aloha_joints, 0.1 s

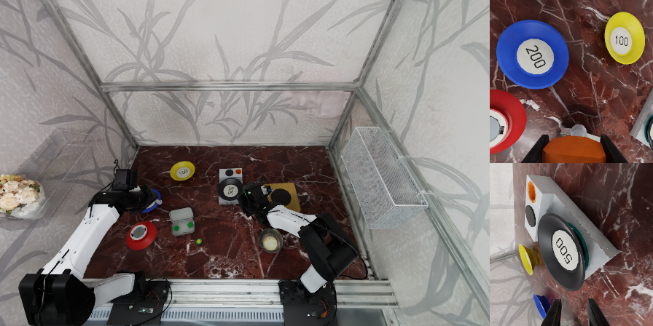R joints 36 92 46 5 0 90, 346 -58 91, 61 44 -66, -54 -38 -75, 26. L joints -1 69 57 -47 0 -43, 301 301 165, 50 -1 -87, 58 -74 34, 45. Camera -107 -85 905, 63 1 -78, 1 -100 -1
[-0.014, 1.209, 0.990, -0.820, 0.006, -0.751, 0.48, 0.635, 1.611, 0.801, 0.083, -0.003, 1.573, 0.27]

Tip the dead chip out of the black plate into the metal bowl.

[-0.010, 1.202, 0.982, -0.829, 0.012, -0.749, 0.00, 0.635, 1.611, 0.801, 0.083, -0.003, 1.573, 0.27]
